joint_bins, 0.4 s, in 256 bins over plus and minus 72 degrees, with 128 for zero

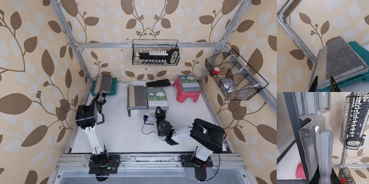R joints 59 100 28 72 58 -91, 310 -68 169, 100 2 0, 0 0 100, 12. L joints 14 120 39 85 8 36, 479 406 143, 99 11 8, 14 -79 -60, 19. Camera -120 71 887, 63 1 -77, 0 -100 -1

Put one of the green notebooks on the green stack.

127 116 130 118 128 125 0 128 128 128 127 127 128 50
